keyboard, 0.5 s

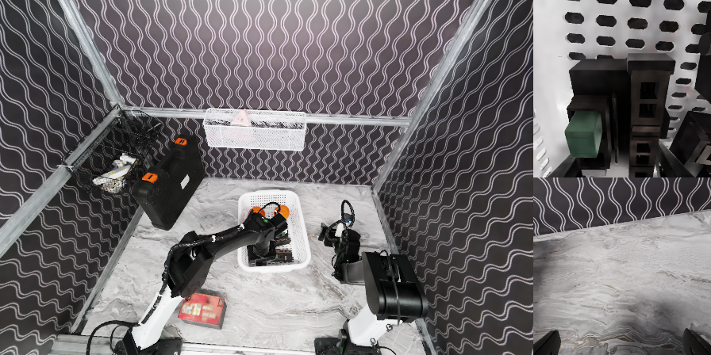R 288 805 476, 5 39 92, 99 13 -11, 94. L -10 858 362, -1 100 -1, 99 1 17, 53. Camera 884, 1 73 68, 100 -1 0

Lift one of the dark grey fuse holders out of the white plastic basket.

L> w1 x42
